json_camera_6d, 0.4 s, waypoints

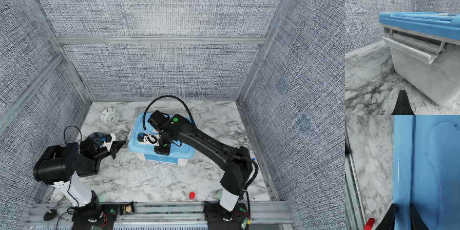R -65 166 750, -33 56 76, 14 -77 62, 20. L -271 153 888, 78 -38 50, 61 62 -49, 0. Camera 877, 0 -64 -77
{"right": {"position": [-0.065, 0.166, 0.750], "rotation": [-0.933, -0.315, -0.176, 0.142, -0.768, 0.624], "gripper": 0.020}, "left": {"position": [-0.271, 0.153, 0.888], "rotation": [0.122, -0.689, -0.715, 0.612, 0.619, -0.492], "gripper": 0.000}}

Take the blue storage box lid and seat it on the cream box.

{"right": {"position": [-0.066, 0.169, 0.752], "rotation": [-0.932, -0.321, -0.166, 0.147, -0.756, 0.638], "gripper": 0.042}, "left": {"position": [-0.266, 0.153, 0.887], "rotation": [0.121, -0.688, -0.715, 0.612, 0.619, -0.492], "gripper": 0.000}}
